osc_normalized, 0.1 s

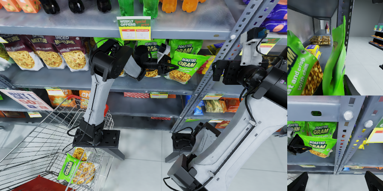R 190 -269 318, 85 0 -52, 2 -100 3, 95. L 347 -141 150, -10 -99 5, -99 10 3, 29. Camera -139 3 651, 51 2 -86, 5 -100 0

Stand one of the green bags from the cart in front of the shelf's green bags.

[0.000, 0.000, 0.000, 0.000, 0.000, 0.000, -1.00, 0.001, 0.002, -0.001, 0.000, 0.000, 0.000, 0.44]
